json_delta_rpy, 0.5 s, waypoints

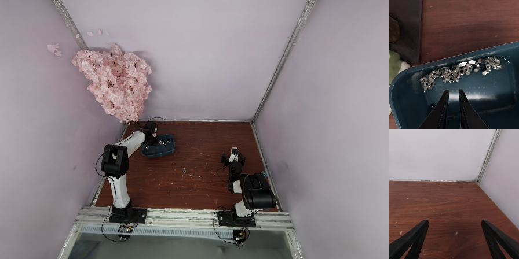R 363 -318 111, 97 -13 -22, -12 -99 7, 93. L 467 248 62, 34 5 -94, 0 -100 -5, 20. Camera -101 -86 930, 63 3 -77, 3 -100 -1

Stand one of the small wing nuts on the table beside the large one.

{"right": {"position": {"x": 0.1, "y": 0.0, "z": 0.3}}, "left": {"position": {"x": 5.5, "y": 4.9, "z": 1.9}, "rotation": {"roll": 0.5, "pitch": -1.5, "yaw": 1.3}}}
